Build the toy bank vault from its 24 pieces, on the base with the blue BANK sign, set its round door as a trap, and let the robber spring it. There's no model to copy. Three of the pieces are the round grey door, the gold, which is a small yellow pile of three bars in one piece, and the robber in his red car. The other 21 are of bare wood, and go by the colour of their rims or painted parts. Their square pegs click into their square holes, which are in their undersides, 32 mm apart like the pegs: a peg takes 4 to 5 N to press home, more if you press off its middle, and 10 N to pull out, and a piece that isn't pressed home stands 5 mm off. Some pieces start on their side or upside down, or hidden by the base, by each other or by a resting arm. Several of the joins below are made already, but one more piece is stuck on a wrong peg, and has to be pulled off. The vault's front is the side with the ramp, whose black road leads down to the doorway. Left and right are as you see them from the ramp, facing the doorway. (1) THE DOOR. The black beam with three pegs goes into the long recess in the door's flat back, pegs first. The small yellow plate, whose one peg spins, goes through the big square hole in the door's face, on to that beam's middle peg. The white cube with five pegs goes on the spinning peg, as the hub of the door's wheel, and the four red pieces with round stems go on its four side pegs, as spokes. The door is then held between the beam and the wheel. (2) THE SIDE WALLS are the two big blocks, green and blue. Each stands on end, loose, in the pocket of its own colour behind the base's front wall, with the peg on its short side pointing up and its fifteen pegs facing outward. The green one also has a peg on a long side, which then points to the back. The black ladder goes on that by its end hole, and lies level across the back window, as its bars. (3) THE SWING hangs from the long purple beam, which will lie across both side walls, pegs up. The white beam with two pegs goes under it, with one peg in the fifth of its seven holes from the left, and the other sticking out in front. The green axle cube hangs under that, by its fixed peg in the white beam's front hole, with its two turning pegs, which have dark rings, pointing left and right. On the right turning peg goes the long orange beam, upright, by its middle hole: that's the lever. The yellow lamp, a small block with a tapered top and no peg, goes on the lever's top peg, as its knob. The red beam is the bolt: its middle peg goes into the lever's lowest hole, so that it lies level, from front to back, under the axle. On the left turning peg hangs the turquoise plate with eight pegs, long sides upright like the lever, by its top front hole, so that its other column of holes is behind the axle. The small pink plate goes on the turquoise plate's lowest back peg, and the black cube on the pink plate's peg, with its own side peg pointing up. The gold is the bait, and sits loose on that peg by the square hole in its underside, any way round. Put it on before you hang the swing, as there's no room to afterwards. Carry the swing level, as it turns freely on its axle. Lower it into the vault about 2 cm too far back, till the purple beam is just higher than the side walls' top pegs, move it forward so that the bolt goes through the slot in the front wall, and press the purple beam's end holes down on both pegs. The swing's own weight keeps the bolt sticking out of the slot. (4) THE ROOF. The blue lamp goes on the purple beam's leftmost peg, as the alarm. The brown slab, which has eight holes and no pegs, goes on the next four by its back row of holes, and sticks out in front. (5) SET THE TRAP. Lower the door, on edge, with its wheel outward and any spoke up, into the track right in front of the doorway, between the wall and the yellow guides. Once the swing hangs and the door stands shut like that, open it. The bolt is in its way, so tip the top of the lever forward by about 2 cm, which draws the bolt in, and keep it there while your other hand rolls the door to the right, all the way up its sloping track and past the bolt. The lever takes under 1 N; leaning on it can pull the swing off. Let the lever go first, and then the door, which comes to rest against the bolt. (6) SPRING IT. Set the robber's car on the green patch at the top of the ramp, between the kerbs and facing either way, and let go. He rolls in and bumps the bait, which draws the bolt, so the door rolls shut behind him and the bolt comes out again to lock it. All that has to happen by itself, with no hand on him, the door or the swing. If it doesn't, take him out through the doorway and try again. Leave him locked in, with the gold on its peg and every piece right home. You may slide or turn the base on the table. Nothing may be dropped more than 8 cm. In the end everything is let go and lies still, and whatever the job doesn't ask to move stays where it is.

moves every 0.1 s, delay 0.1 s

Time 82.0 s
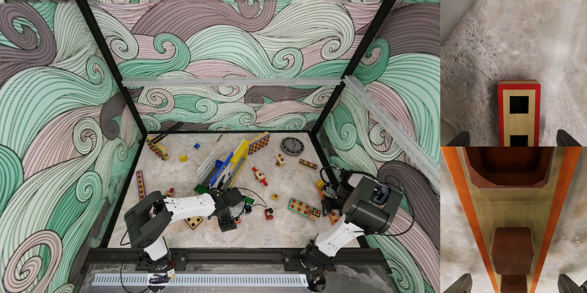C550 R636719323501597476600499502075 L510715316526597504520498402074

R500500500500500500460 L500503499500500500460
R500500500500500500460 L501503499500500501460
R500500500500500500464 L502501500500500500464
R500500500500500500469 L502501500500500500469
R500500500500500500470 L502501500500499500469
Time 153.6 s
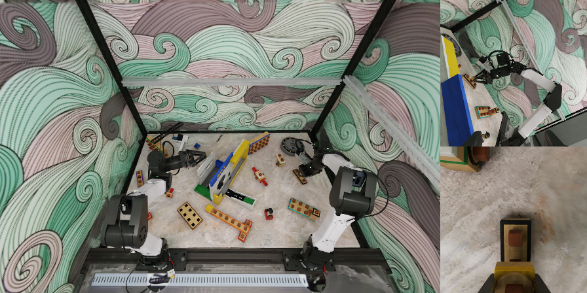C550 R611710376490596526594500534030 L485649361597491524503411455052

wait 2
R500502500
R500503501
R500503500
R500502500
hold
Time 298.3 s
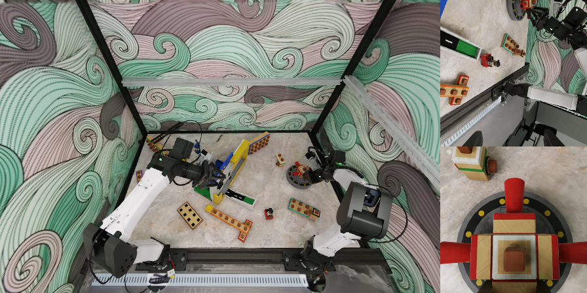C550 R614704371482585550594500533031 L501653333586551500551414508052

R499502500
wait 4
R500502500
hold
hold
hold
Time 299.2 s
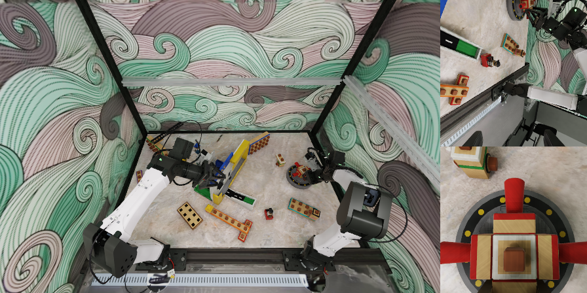C550 R614705371482585550594500534031 L501653333586551500551414508052

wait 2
R501502500
R501504500
R500505500
R500505500
R500506497498500500490
R500509494497501500490
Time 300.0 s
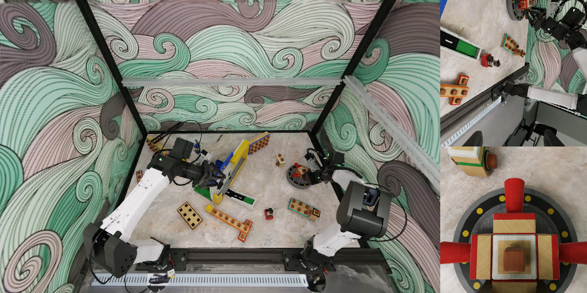C550 R614707371482585550594500534031 L501653333586551500551414508052

R500511492495501500490
R499513489494501501490
R499516486492501501490
R498520483490501501490
R498523480489501501490
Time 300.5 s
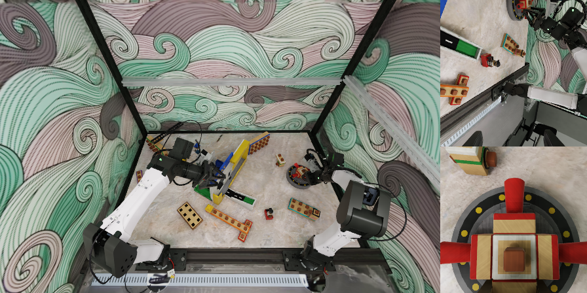C550 R614708371482585550594500534031 L501653333586551500551414508052

R497526478487502501490
R497524478487502501490
R498522478487502501490
R498516484491501501490
R499510490494501501490
R500504496497501500490
R500498501501500500490
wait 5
R500499501500500500524
R500499501500500500524
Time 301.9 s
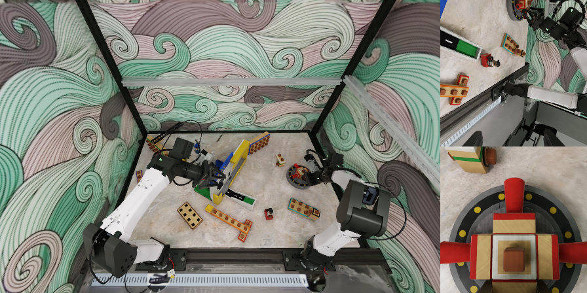C550 R614708370482585550594500534031 L501653333586551500551414508052

R501499501500500500521
hold
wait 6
R502493495
R504486490
R506475482
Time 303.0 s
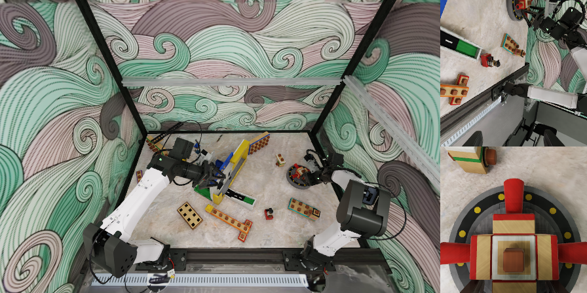C550 R614708370482585549594500534053 L501653333586551500551414508052

R508464476
R504460479500495495522
R498464484498490491522
R493477489494485487512
R491487491491482484500
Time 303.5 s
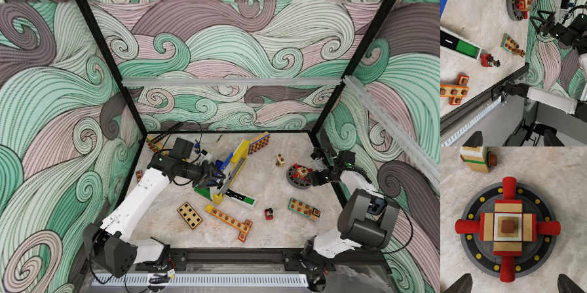C550 R617697366484585550592495538075 L501653333586551500551414508052

R490492492490481482500
R493495494489481481500
R494499495489482481500
R495501496488482481500
R495501496488482481500
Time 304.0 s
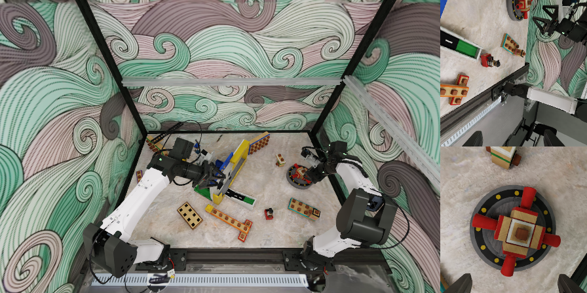C550 R612692367491591540578481560075 L501653333586551500551414508052

R496499497489481480500
R496498496489481480500
R496498495489481480500
R496499496489481480500
R496499496489481480500
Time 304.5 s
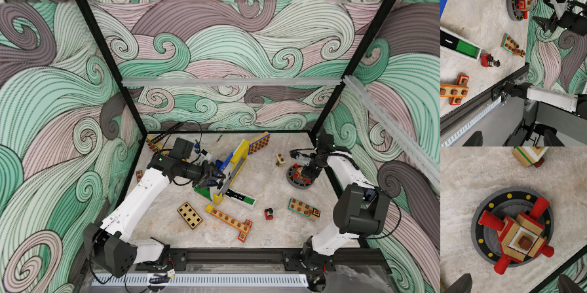C550 R608690370502595531554473579075 L501653333586551500551414508052

R496499496489481481500
R496498495489481481500
R496498495489481480500
R496499494488480480500
R496500494488480480500
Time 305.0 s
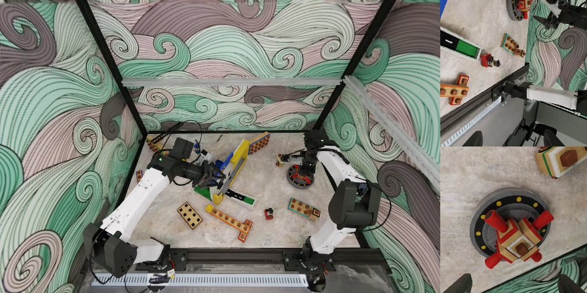C550 R603690372515596524526472593075 L501653333586551500551414508052

R497500494488480480500
R497501493489481480500
R497501493489481480500
R498502493489482481500
R499503494489483481500
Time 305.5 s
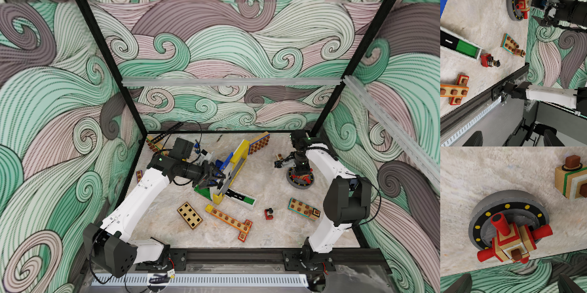C550 R598690373529594521493481598075 L501653333586551500551414508052

R501503494490484482500
R501502495491485483500
R502502495492487485500
R503505494492488486500
R507509495492491488500
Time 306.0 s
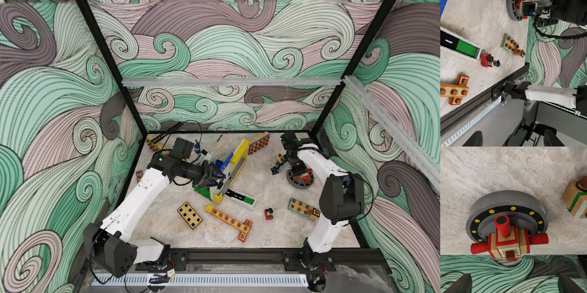C550 R595691373538590520474489596075 L501653333586551500551414508052

R510512495493494489500
R511513495494496491500
R511513495496497492500
R510511496497499494500
R511510496497500495500
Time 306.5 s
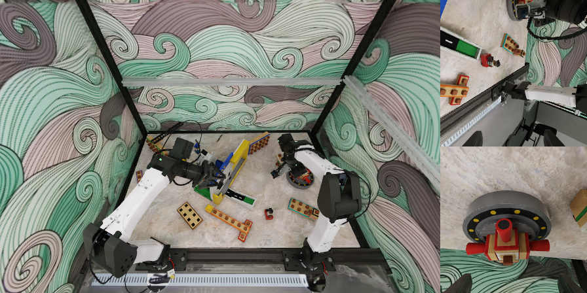C550 R596695373542589520467495594075 L501653333586551500551414508052

R511510497497500495500
R511511495497500495500
R510509493497500495500
R509506493497500495500
R508504494497501495500
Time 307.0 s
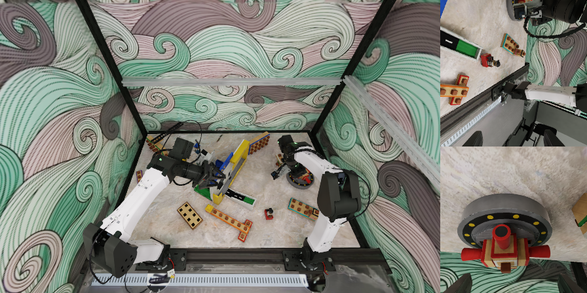C550 R597698374542588520465495594075 L501653333586551500551414508052

R508503494497501495500
R508503493497501495500
R508502493497501496500
R508502493497501496500
R508502493497501496500
R508502493497501496500
R508502493497501496500
R507502493497501496500
R505503493497500497500
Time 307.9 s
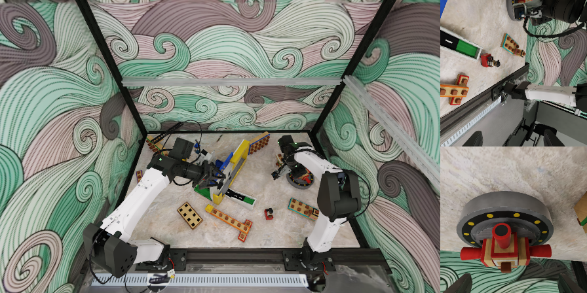C550 R598698374544588520466496594075 L501653333586551500551414508052

R503502494497500498500
R502502495
R502501496
R501501496
R501501496
R501501496
R501501496
R501501496
R501501497
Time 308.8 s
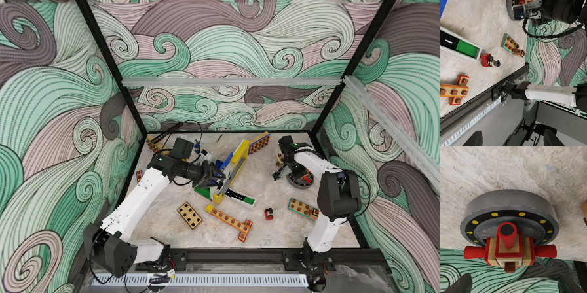C550 R599698373545587519466497594075 L501653333586551500551414508052

R501501498
hold
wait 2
R502505500
R505510500
R507514501
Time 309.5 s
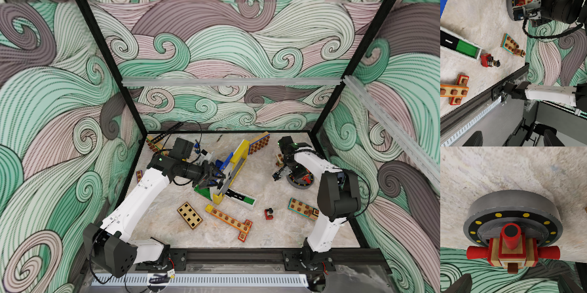C550 R600699372546587517466500594075 L501653333586551500551414508052

R507515503501499499500
R506514507
R505512509503499500500
R505510510503499500500
R503506509503499500500
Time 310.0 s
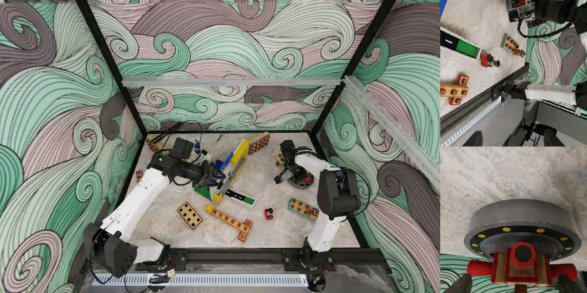C550 R603705372546587515466502594075 L501653333586551500551414508052

R502506508503499501500
R502506507503499501500
R503507506
R502507506
R501506506
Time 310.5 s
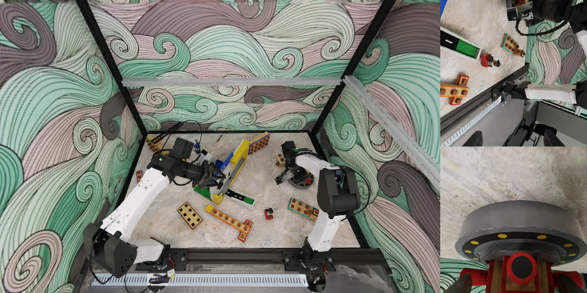C550 R604707372546587516465501594075 L501653333586551500551414508052

R501505506
R500504506
R499503505
R498502505
R498501504
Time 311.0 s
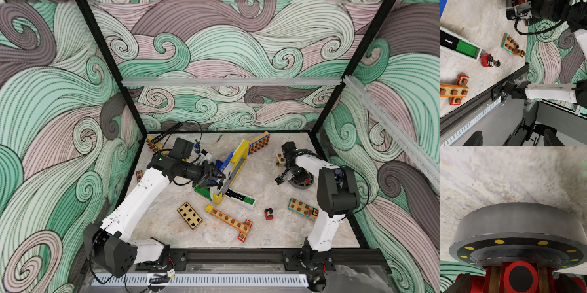C550 R605709373547587517465501594075 L501653333586551500551414508052

R498501504
R498501504
R498501503
R498501503
R498501503
R498501504
R498501504
R498501503
R498501502
R498501502
R498501502
R498500502
R498500502501500501460
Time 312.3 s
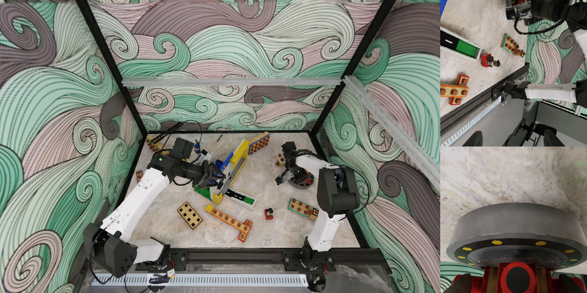C550 R605709373546587517465500594075 L501653333586551500551414508052

R498500502501500501460
R498500502501500501460
R498500502501500501464
R498500502501500501470
R498500502501500501470
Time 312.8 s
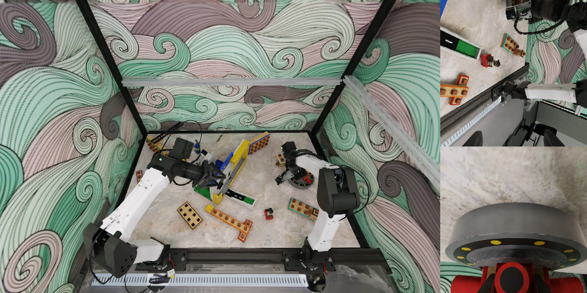C550 R605709374546587517465500594031 L501653333586551500551414508052

R498500502501500501470
R499500502
R499500502
R498500502
R498500502
R498500502
R498500502
R498500502
R499500502
hold
R499493501 L498498505501499502500
R499486500 L495497509502498504500
R499477501 L491495516504496508500
R500469501 L487495520505495512500
R501460502 L482496524505495517500
R503453503503501497490 L477498525505494520500
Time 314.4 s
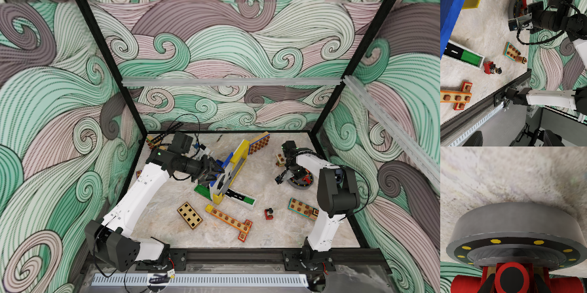C550 R604708373544589515465502593031 L500649338583556505555417506052

R498449503507502499490 L470502525505494524500
R492447503510503501490 L464506523504494526500
R486450501512504504490 L459512522504495528500
R480450500514504507490 L456518521504496529500
R476451501516505509490 L455525519503497529500
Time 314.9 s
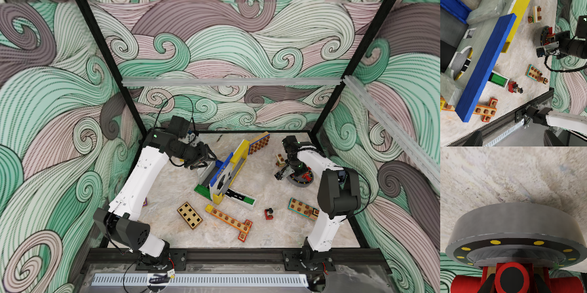C550 R600700372539591514466500594031 L490646351566573518574432504052

R475453501517506510490 L455528519504498529500
R481459502515506508490 L465524513503499523500
R480461502516506509490 L466524513503500522500
R478461502516507510490 L466525515504500522500
R480462502516506509490 L469524515504500519500
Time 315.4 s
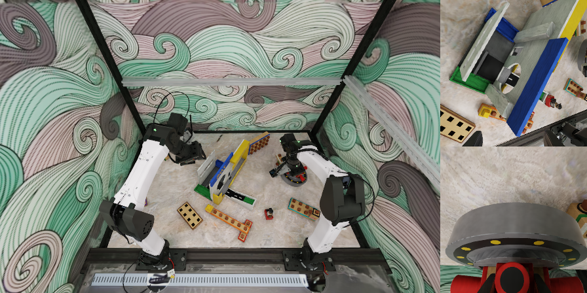C550 R591694371529594519472489595031 L478653358544586524589454503052

R475461500516506512490 L467530515504499519500
R471462498516507515490 L466535517504500520500
R476466498514507513490 L471529514503500517500
R470466495514507516490 L471525515505500517500
R465467494514508519490 L470526515505500517500
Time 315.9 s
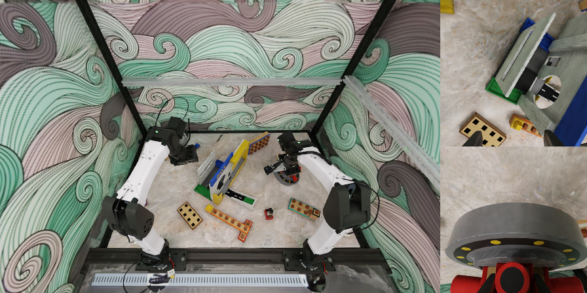C550 R582688369516595526481478596031 L467663363527592528596472502052

R471469496513507516490 L475523511503500514500
R466467497514508519490 L475520509504500514500
R463466498514509522490 L474518510504500515500
R470469500513507518490 L479516506503500513500
R465468502514508521490 L477514505503500512500
